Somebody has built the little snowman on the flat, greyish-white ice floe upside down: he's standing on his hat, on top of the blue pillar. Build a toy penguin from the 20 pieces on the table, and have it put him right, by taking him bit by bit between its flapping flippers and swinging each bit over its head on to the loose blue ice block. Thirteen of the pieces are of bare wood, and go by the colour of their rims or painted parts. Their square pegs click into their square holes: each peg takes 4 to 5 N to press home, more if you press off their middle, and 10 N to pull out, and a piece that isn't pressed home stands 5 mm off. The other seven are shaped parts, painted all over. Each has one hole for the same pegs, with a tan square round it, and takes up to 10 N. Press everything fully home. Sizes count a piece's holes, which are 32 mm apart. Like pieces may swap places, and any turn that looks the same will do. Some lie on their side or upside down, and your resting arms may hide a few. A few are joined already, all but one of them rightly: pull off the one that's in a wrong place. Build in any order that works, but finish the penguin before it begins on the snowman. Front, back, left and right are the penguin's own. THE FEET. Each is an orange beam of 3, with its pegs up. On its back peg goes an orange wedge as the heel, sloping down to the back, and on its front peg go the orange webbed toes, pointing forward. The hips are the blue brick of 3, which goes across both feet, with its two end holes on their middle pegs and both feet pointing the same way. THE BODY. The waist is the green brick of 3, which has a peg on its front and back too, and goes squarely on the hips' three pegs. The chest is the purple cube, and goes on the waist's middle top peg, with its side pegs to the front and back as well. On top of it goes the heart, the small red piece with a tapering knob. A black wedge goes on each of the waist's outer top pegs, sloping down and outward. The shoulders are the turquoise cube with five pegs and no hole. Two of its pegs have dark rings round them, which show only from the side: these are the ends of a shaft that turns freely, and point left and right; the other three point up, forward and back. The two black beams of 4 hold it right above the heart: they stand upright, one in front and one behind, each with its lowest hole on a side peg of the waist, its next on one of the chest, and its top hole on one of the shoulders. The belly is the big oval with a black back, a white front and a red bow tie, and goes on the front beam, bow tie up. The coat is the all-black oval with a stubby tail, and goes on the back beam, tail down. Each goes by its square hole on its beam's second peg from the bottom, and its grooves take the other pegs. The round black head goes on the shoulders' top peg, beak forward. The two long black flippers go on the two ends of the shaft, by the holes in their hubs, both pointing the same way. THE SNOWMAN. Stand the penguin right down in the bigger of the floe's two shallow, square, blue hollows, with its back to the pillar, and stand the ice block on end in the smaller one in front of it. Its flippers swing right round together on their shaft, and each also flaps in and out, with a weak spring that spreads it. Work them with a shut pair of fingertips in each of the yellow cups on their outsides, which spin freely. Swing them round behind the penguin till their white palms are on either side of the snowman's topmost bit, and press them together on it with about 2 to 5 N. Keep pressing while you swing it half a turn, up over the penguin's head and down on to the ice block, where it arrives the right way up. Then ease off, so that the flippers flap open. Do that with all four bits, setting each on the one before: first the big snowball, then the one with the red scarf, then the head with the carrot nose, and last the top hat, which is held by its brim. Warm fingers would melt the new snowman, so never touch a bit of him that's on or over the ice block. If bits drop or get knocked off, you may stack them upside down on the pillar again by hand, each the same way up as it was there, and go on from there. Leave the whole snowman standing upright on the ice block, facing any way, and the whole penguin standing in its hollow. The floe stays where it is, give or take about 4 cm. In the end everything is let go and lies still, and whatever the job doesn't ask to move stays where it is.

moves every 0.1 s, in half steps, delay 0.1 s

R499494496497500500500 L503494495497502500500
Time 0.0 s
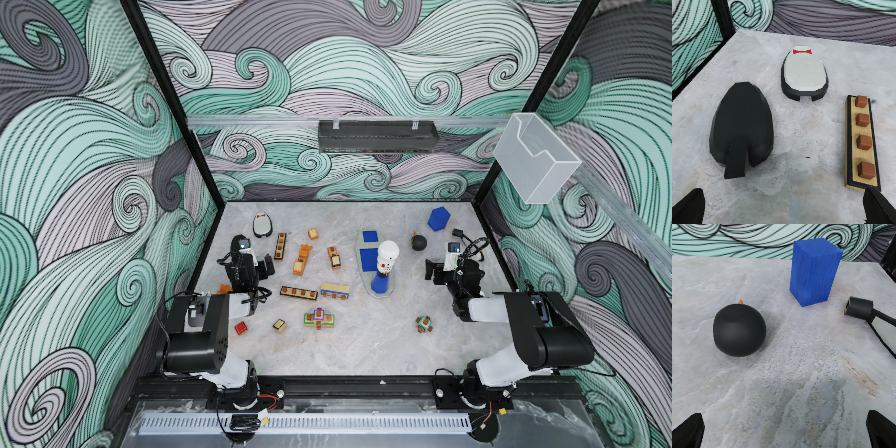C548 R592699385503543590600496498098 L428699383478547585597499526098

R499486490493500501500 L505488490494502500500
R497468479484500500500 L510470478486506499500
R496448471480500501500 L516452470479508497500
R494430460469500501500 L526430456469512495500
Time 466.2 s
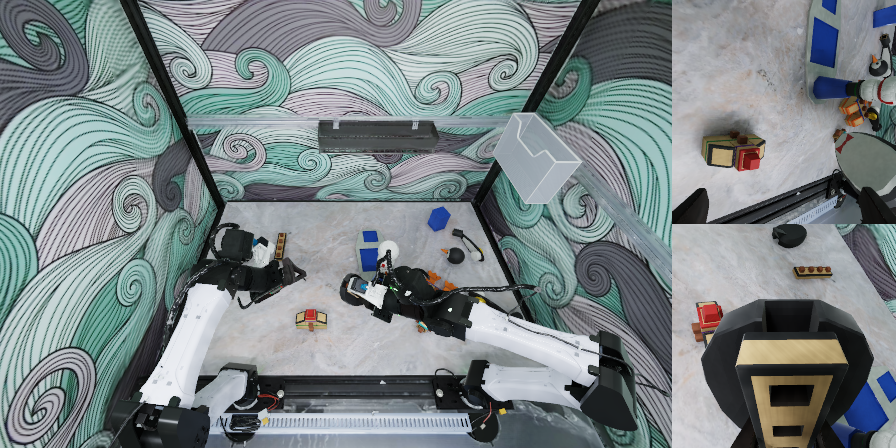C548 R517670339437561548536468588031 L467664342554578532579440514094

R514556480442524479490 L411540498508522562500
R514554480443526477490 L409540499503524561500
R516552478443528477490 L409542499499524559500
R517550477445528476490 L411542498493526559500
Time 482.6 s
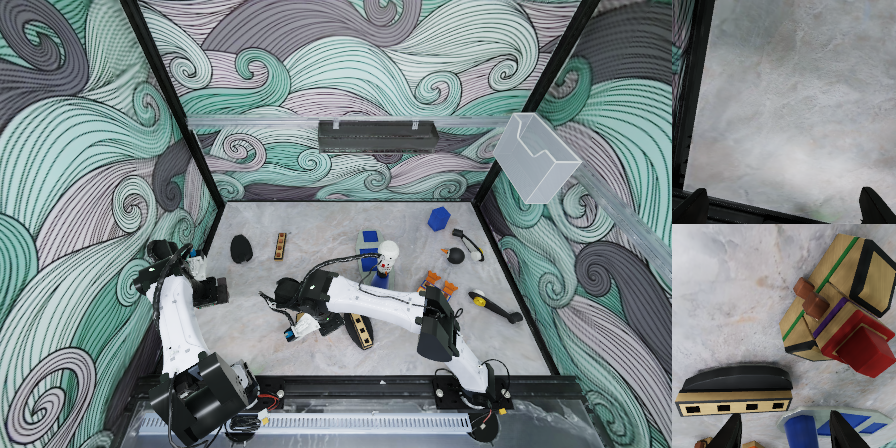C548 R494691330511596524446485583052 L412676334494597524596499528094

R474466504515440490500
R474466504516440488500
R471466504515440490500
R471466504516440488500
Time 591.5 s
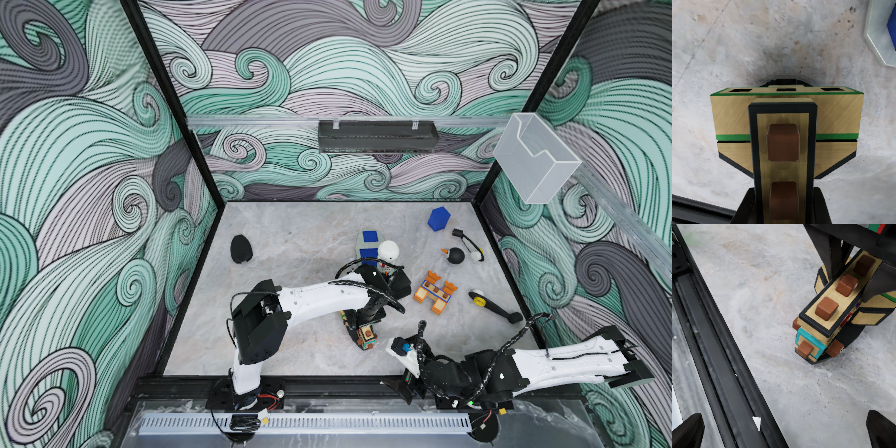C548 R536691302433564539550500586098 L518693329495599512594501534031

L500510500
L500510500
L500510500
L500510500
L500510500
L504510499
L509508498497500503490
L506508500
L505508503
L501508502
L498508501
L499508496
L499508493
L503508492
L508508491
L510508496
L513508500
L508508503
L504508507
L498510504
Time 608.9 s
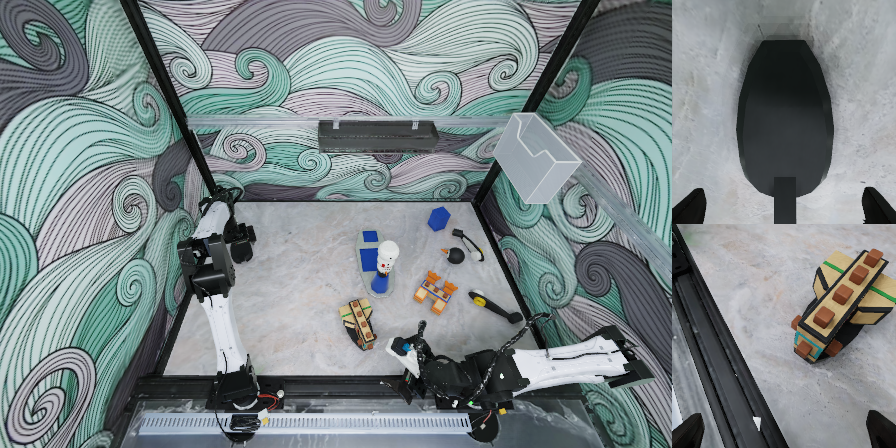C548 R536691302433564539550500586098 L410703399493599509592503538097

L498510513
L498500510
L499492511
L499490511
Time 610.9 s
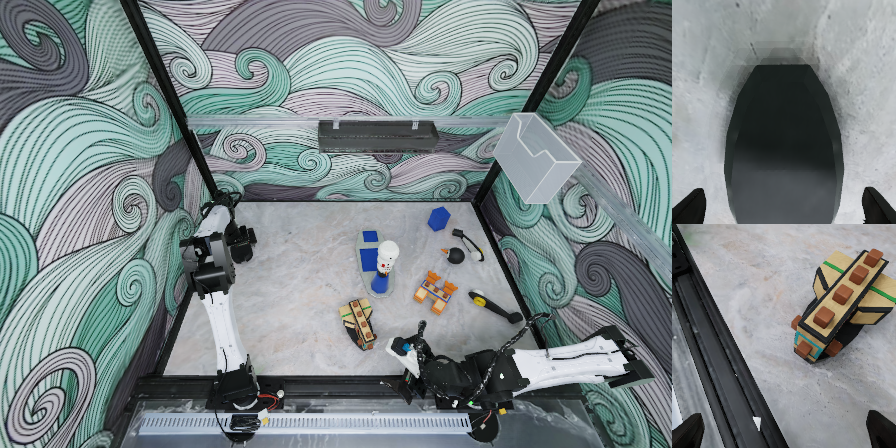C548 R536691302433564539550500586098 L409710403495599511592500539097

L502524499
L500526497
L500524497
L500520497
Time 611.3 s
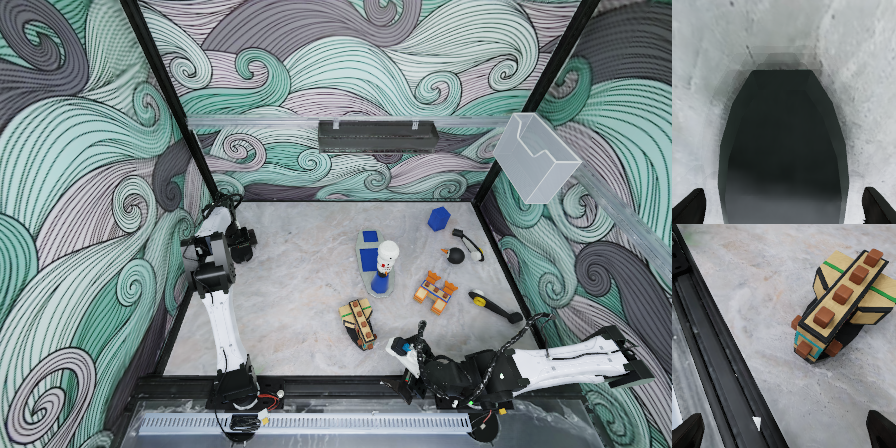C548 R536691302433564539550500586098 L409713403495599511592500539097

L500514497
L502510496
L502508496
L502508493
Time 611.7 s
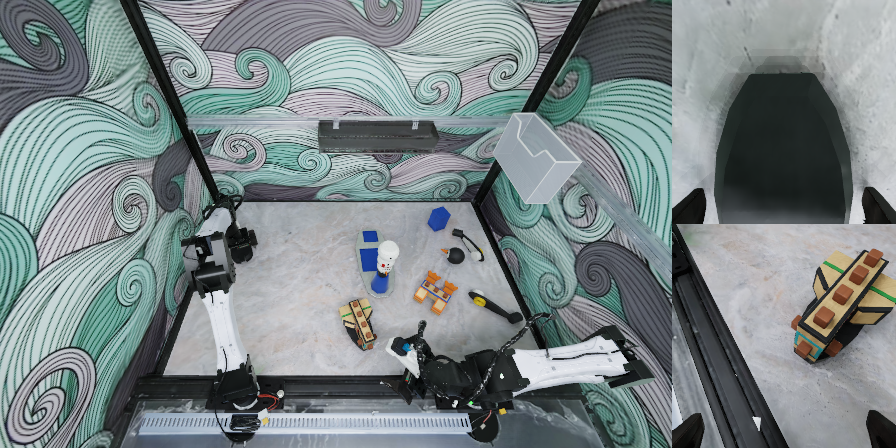C548 R536691302433564539550500586098 L409714404495599511592500539097

L502508493
L502508493
L500508494
L500508494
L502506496
L502506496
L502506496
L502506496
L502506496
L502506496
L502506496
L502504499
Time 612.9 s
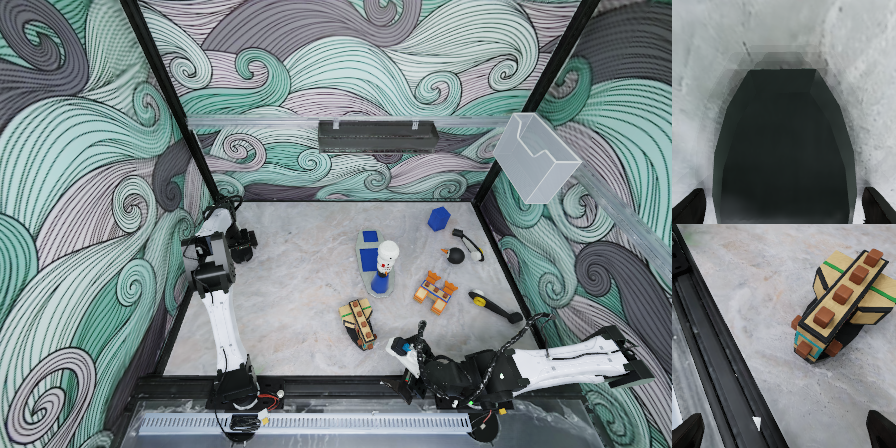C548 R536691302433564539550500586098 L409714403495599511592500538097

hold
hold
R507492499 L502502499500500500460
R516484497 L502502499500500500460
R534464494499498498500 L500490497500500500460
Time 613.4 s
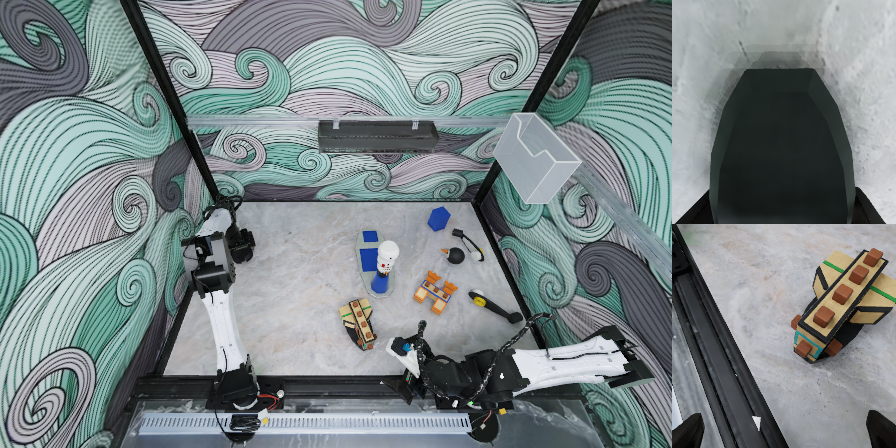C548 R536691302434564539550500587098 L409715403496599511592499538078

R552444492 L500480497498500501460
R544450496 L500478497498500501460
R552464508498496486500 L502462499501502502460
R561478519499492472500 L503446500
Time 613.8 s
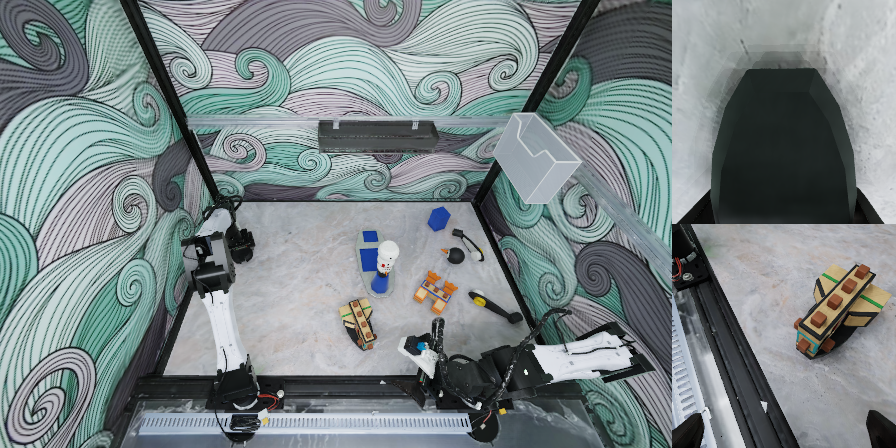C548 R541683299431562536547502588098 L409714403496599511592500538078

R555484527494478468500 L512438495503510503490
R542496521489460469500 L520432493503518503490
R527518516483444475500 L537432481503532503490
R507524499478426484500 L550428475504542502490
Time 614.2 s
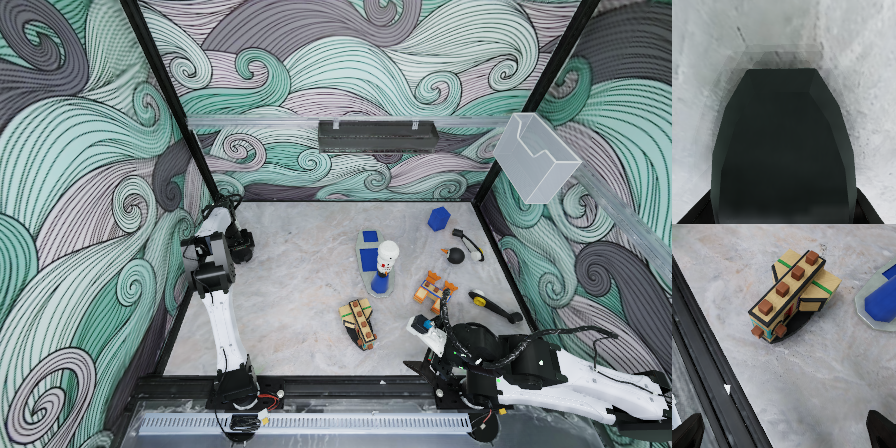C548 R551680310442572538553498585098 L410713401497600508594500534078

R489520491480416504500 L565430468505552503490
R479508491481414524500 L571436465504556502490
R475494495493422543500 L568444465504556502490
R473486502502430554500 L565448468504556502490
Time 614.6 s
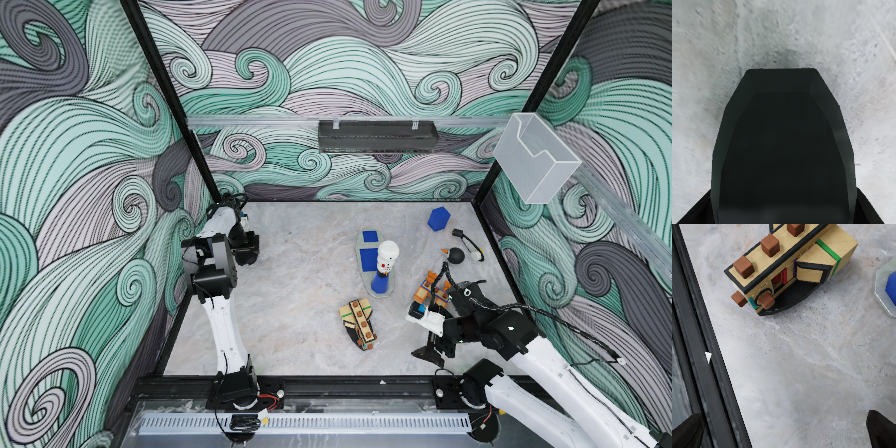C548 R555688317442580515534508594098 L418708395498600507599501511078

R473480505511442562500 L563450466504556502490
R475480508515454566500 L565448468506558500490
R476486512519466568500 L566446466506558500490
R475492517522474568500 L566446466506558500490
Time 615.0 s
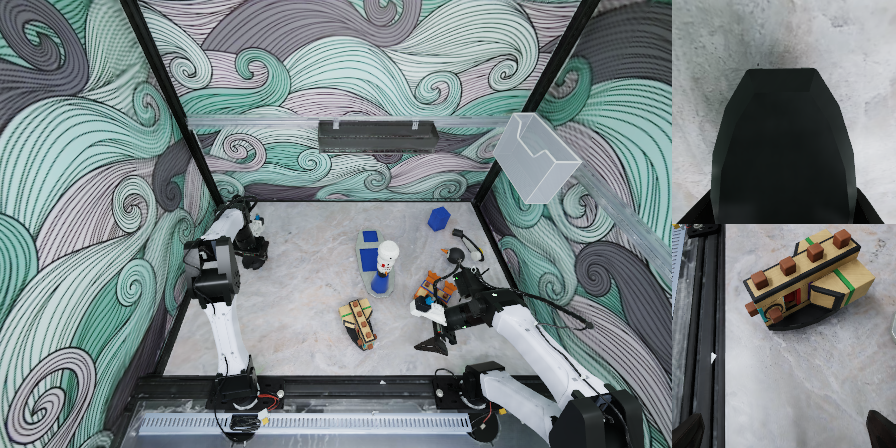C548 R554690322425566500511512599098 L427705390500600506599501484078

R464504529525482563500 L566448464506558500490
R456512541527490556500 L567452461504558499490
R448522550524496546500 L567454458503556497490
R444528554517498535500 L566454457503556497490
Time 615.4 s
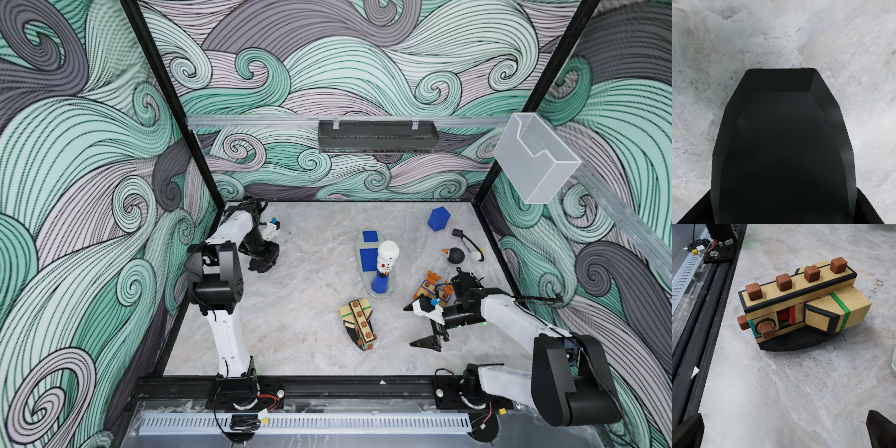C548 R551696327412547498501506600098 L436702385502600506590501457078

R457510542512500526500 L546458468503540497490
R469500535508502522500 L548458467503540497490
R477492528504502520500 L551458464503544497490
R481496511496498517500 L561458455502550499490
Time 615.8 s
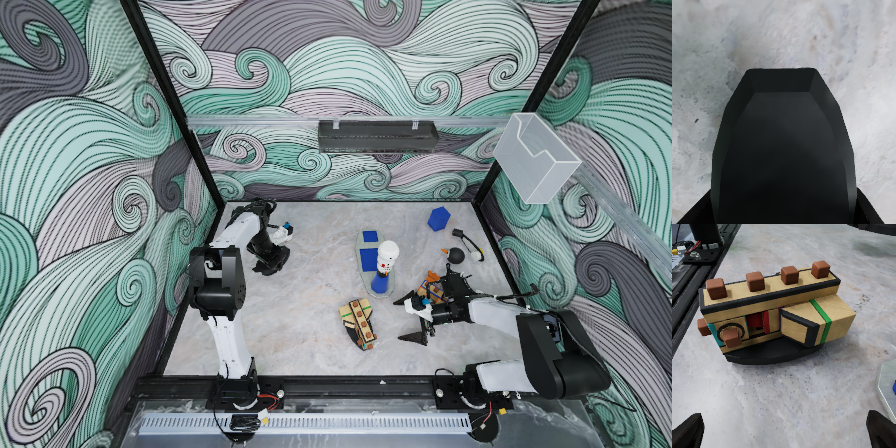C548 R545701334409541502501498600098 L443699381503600505579500438078

R486494499493498514500 L569454451502556499490
R491488489492498512500 L569454451500556497490
R493488485492496512500 L565456449500556497490
R493488482491496511500 L563458448500556497490
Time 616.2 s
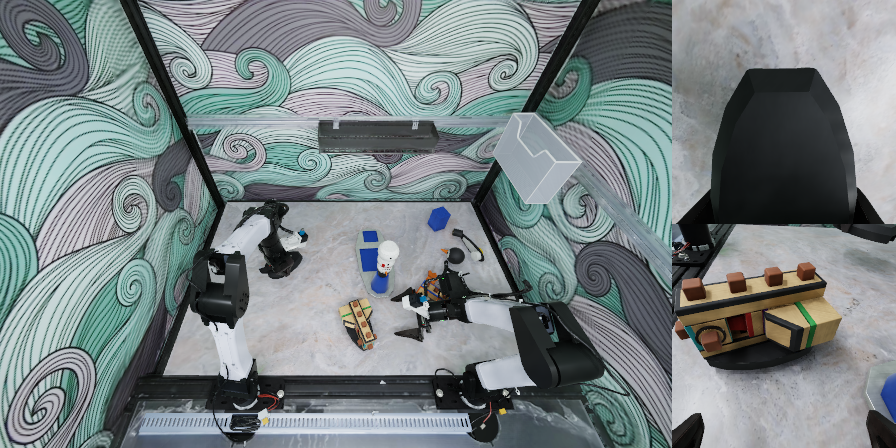C548 R544702336408539504503496600098 L453696375504600503559500419078

R494488481491496511500 L564460445500556497490
R494488481491496511500 L564460445499556496490
R494490481491494511500 L562460446499554496490
R494490481491494511500 L561460445499554496490
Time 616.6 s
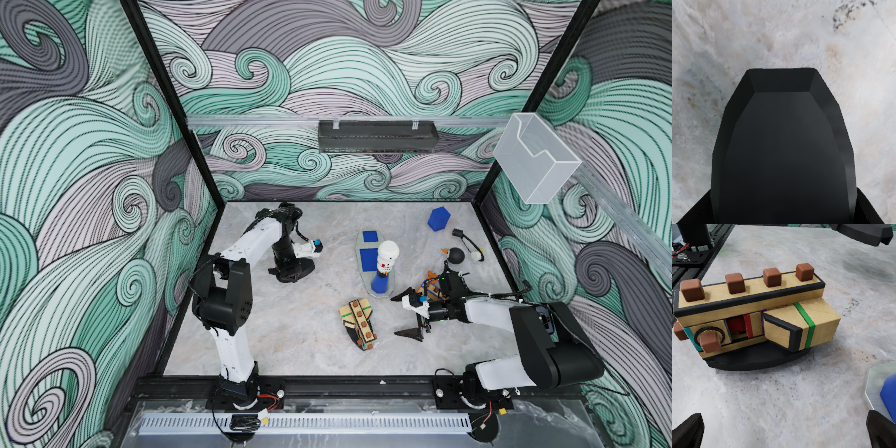C548 R544702336408539504503496600098 L462694370505600502534500406078

R494490481491494511500 L562458444499554496490
R494490481491496511500 L562456444499556496490
R494490481491496511500 L561456445499556496490
R496492483492496509500 L559456446500556494490
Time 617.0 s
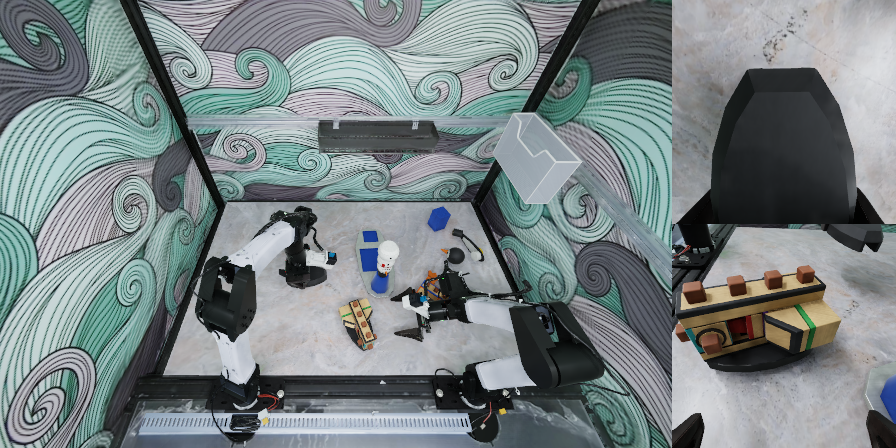C548 R544702336408538503502497600098 L472692364505600498507498400078

R497492484492496509500 L560452450502554493490
R495492485494496508500 L562448452501554492490
R495492485492496507500 L562446452501554492490
R497494487492496507500 L562448449501554492490
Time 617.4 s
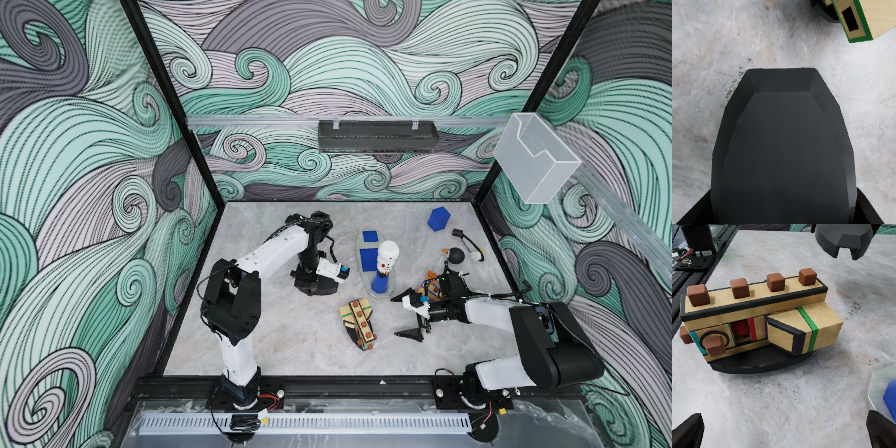C548 R544701336407537503502497600098 L482690358505600496479497402078

R497494487492496507500 L559454446499554493490
R497494487492496507500 L558456445498554494490
R497494487492496507500 L558456447498554494490
R497494487492496507500 L558460447496554495490
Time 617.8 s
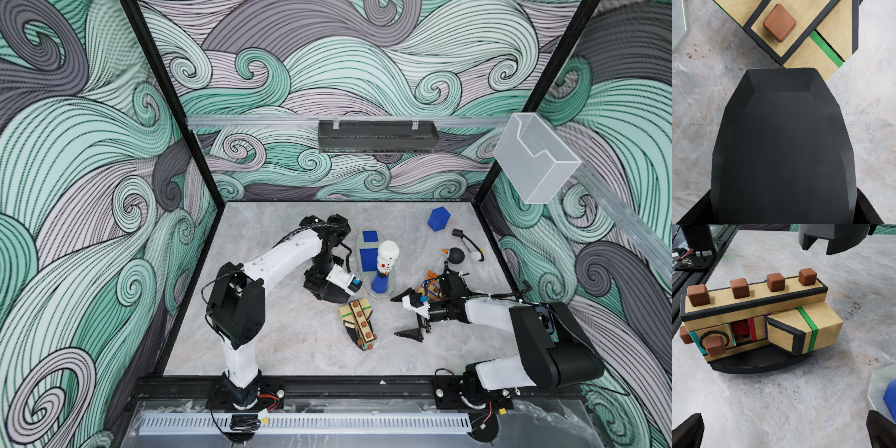C548 R544701336407537503502497600098 L492685352506600496453499412078

R497492487495496507500 L556468446493554495490
R495492488495496507500 L555472444490556498490
R495492488495496507500 L554472443492556499490
R497494487492496507500 L554470443493554498490
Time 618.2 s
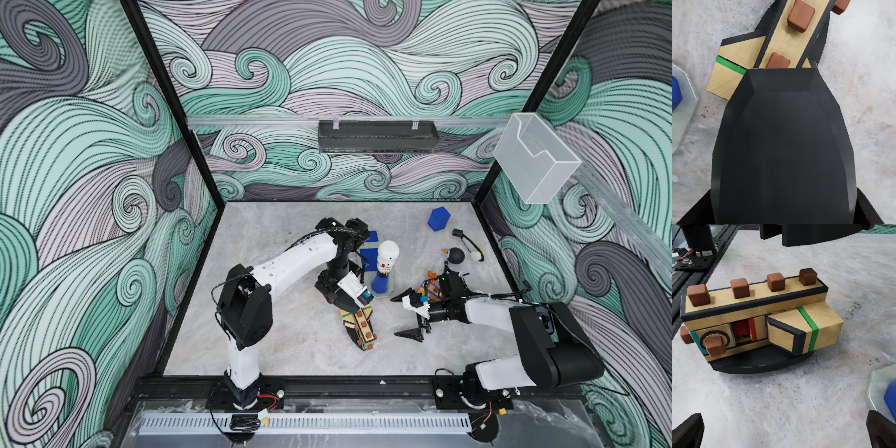C548 R544701336407537503502497600098 L502682346506600494430500428078

R497494487492496507500 L551468443493554498490
R497494487492498507500 L530474455492538499490
R497492487495498507500 L526476459492534499490
R497494487492496507500 L520480459490532501490
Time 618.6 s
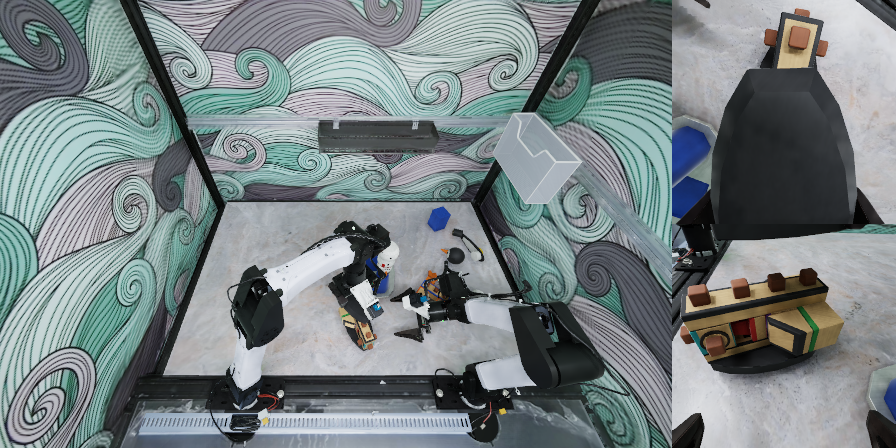C548 R543701336407537503502498600098 L511680341506600492415501448078

R497494487492496507500 L521478460492530499490
R497492487494496505500 L518490463493526501490
R496492490495496507500 L508498467493518501490
R496492490495496507500 L503504473493514501490
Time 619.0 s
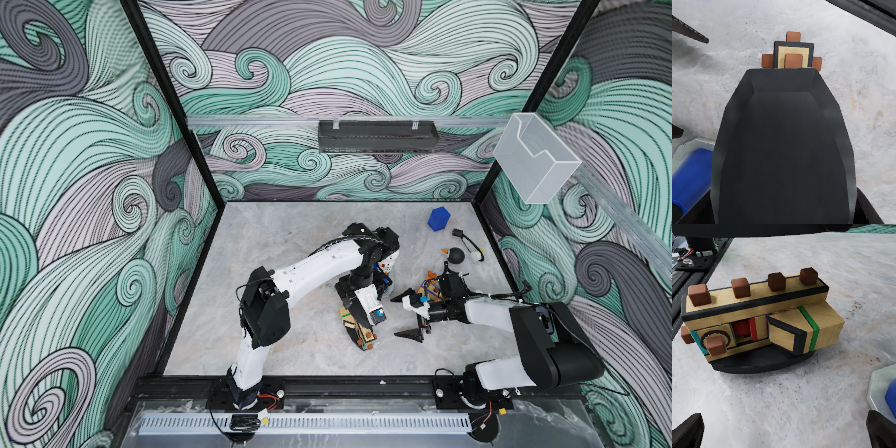C548 R544702336407537503502498600098 L515680338505599491409501459078

R496492490495496507500 L502504477493510501490
R496492490495498507500 L502508477494508500490
R496492490495498507500 L503510479494504500490
R498492489494496508500 L503512482494504500490
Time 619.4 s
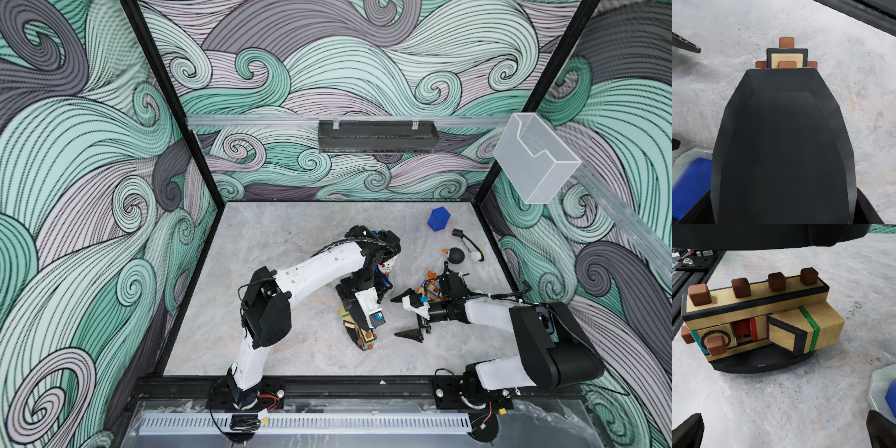C548 R544702336407537503502498600098 L515682337504599489407500463078

R497492487492496507500 L504506483
R497492487492496507500 L503500485
R496492490494498505500 L503496485
R496492490495498507500 L503492485
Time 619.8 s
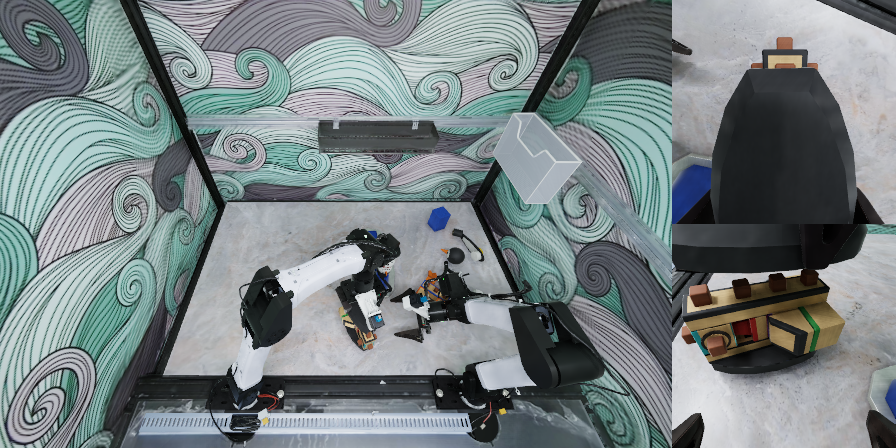C548 R543702335407537503502498600098 L516684337504599489407499464078

R496492490495498507500 L501492483
R496492490494498505500 L501492483
R498494489494498505500 L501492483
R498494489494496505500 L501492483
R498494489494496505500 L501492483
R496492490494498505500 L501492483
R496492490495498507500 L501492483
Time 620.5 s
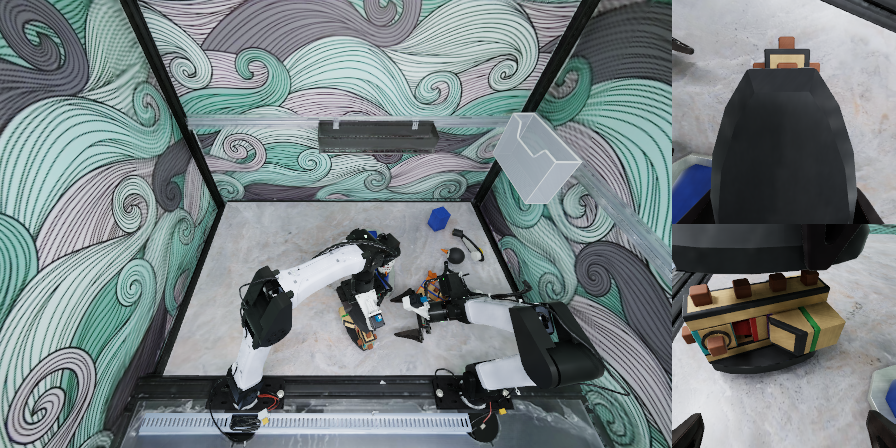C548 R543702335407537503502498600098 L516684337504599489407500464078

R496492490495498507500 L501492483
R496492490495498507500 L501492483
R496494490494498505500 L500492484
R498494489494498505500 L497492487
R498494489494496505500 L495494491
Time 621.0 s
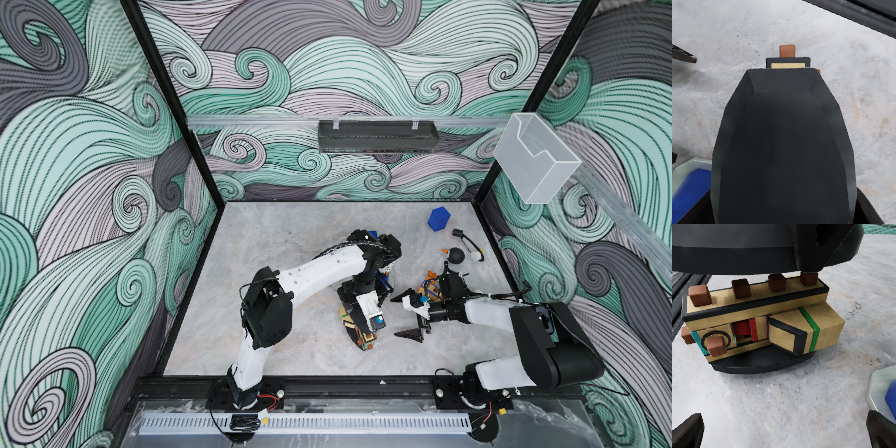C548 R543701336407537503502498600098 L516684336505599488407500464078

R498494489494496505500 L493494492
R498494489494498505500 L495494494
R496492490495498507500 L493494495
R496492490495498507500 L492494494
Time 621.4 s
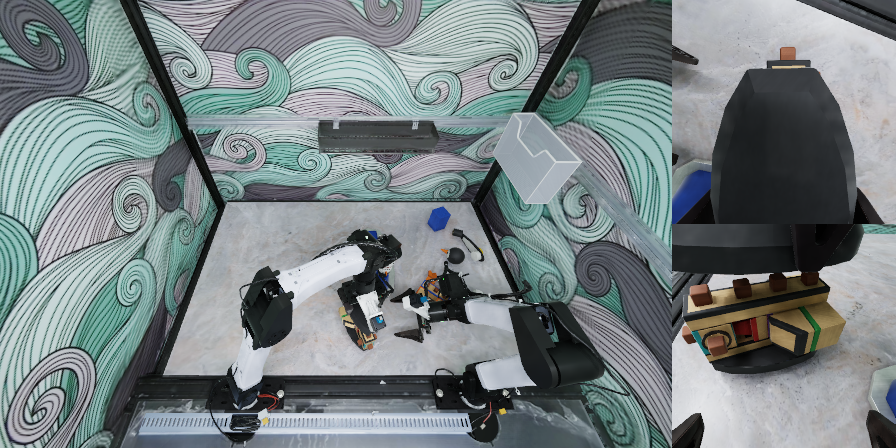C548 R543702335407537503502498600098 L517684336505599488406500465078

R496492490494498505500 L492494494
R496494490494498505500 L493494495
R498494489494498505500 L493494495
R498492489494498505500 L493494495
R498494489494498505500 L493494495
R498494489494498505500 L491490492
R498494489494498505500 L488488492
R496494490494498505500 L491488492
R498494489494498505500 L492488494
R496494490494498505500 L497492497
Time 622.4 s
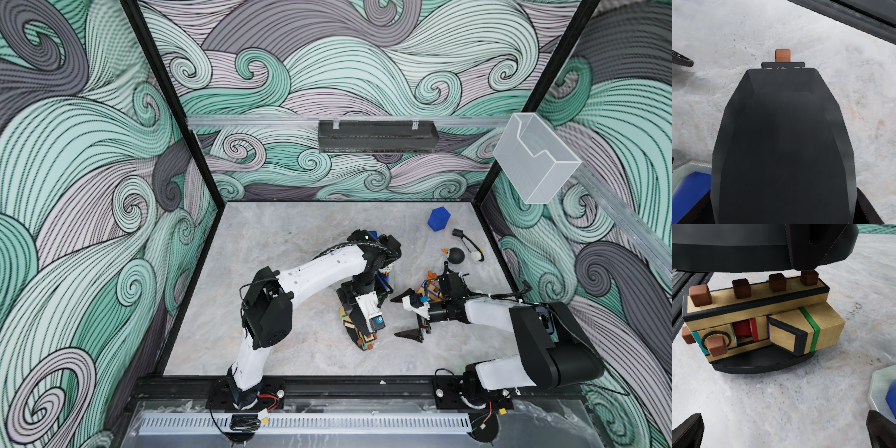C548 R543701335407537503502498600098 L516684335504599487406499465078

R496494490494498505500 L499494498
R496494490494498505500 L500494500
R496494490495498507500 L500494500
R496494490495496507500 L500494500
R498494491497498505500 L499494498
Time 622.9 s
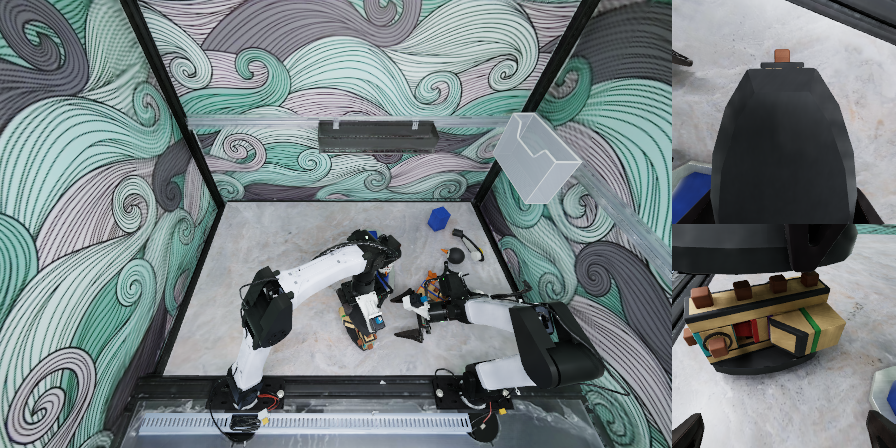C548 R543701335407536502502499600098 L516684335504599487406499465078

R499496493 L499494498
R499496493 L500494500
R499496493 L500494500
R499498493 L500494500
R499496493 L499494498
R499496496 L499494498
R499496496 L499494498
R499496496 L499494498
R499496496 L500494500
R499496496 L500494500
R499496496 L500494500
R499496496 L500494500
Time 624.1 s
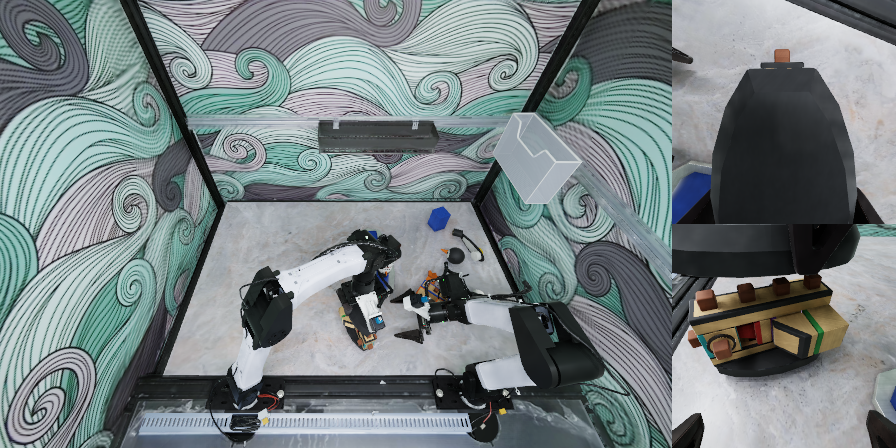C548 R543701335407536502501499600098 L516684335504599487406499465078

R500498497 L500494500
L500494500
L500496500
L502500499
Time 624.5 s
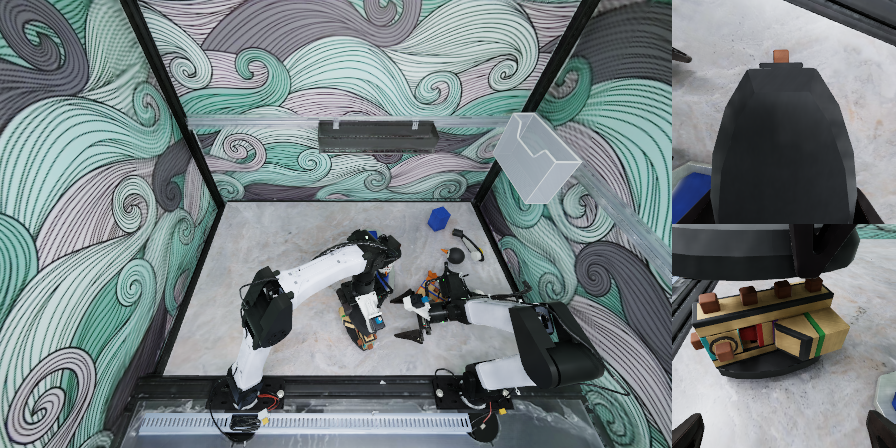C548 R543701334406535501501500600098 L516684335503599487406498465078

L502506496504500499490
L502506496
L503512497
L504516505506500498490
L502516506506498498490
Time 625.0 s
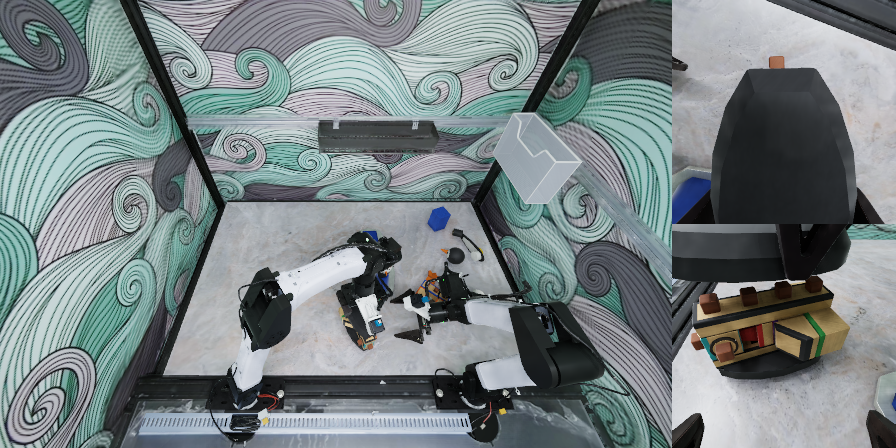C548 R543701334406534501501500600098 L516684334503599486406498466078

L504518507506498498490
L507516508506498498490
L507512508506498498490
L504510507506498498490
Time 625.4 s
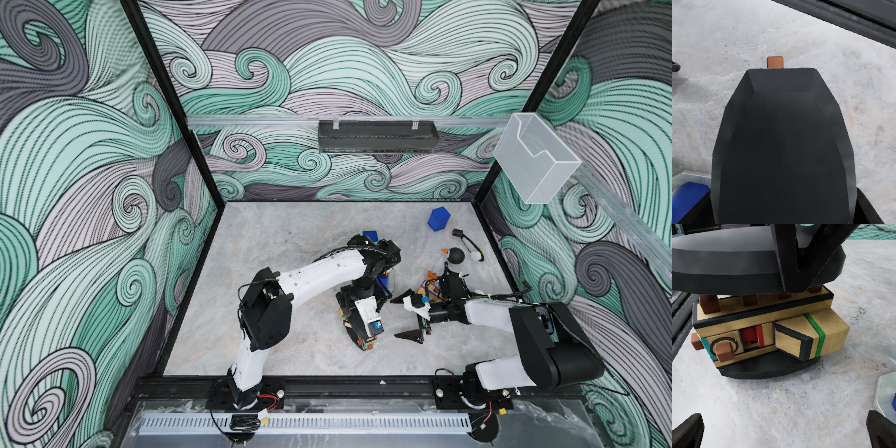C548 R543701334406534501501500600098 L516686334503599487406498466078

L504506507
L502506509
L502504509
L504504507
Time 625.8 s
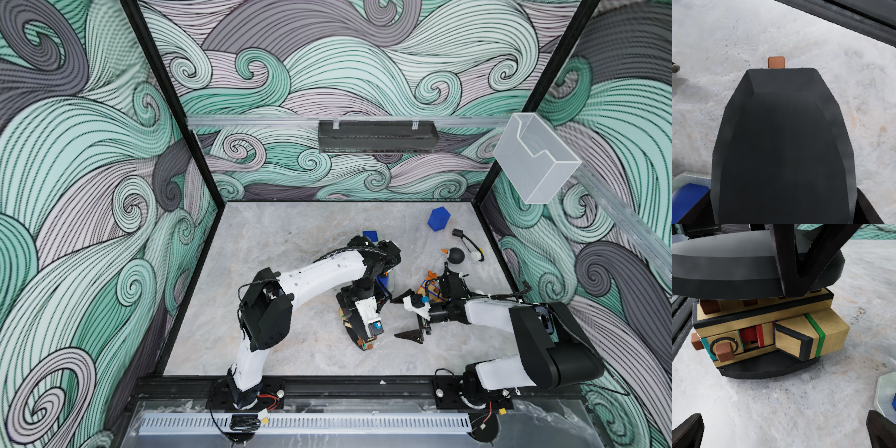C548 R543701334406534501501500600098 L516687334503599487406499466078

L501504507
L501504507
L501504507
L501504507
L501504507
L501502507
L501502507
L501500504
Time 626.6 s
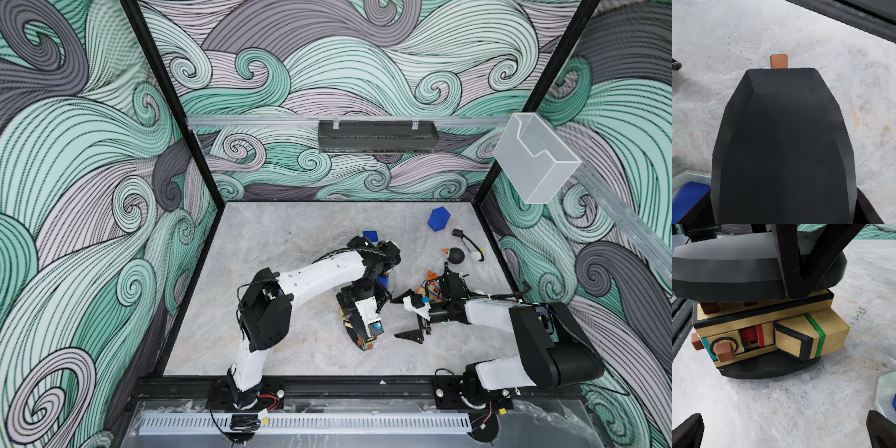C548 R543701334406534501501500600098 L516687334504599488406500466078

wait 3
L500506503500500503490
L498512504500500506490
L498516504
L498522504498498507490
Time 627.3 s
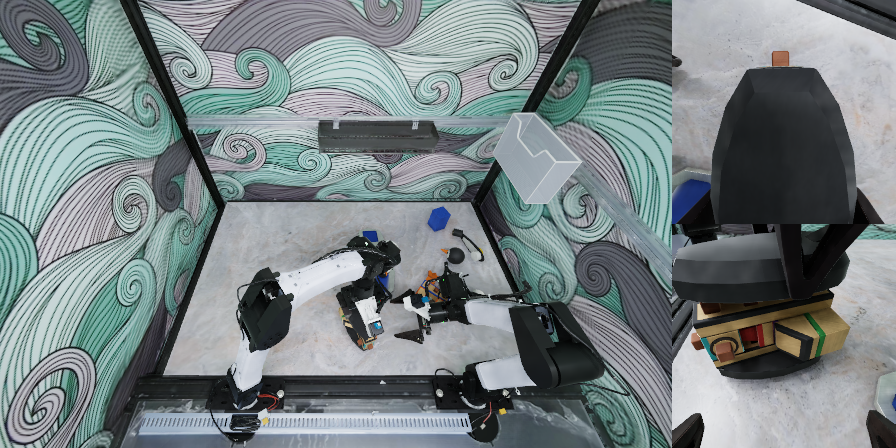C548 R543701334406534501501500600098 L516687334504599489406500465078

L500526503497498505490
L500532503497500505490
L500530503497500505490
L500526503497500505490
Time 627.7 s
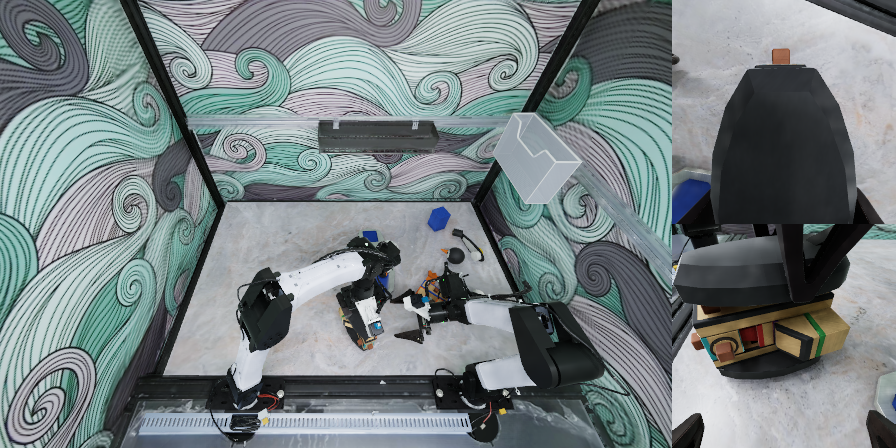C548 R543701334406534501501500600098 L516688335504599489406500465078

L501522502
L498522501497500505490
L498522501497500505490
L498522501497500505490
L498522501497500505490
L498520501497500505490
L498520501497500505490
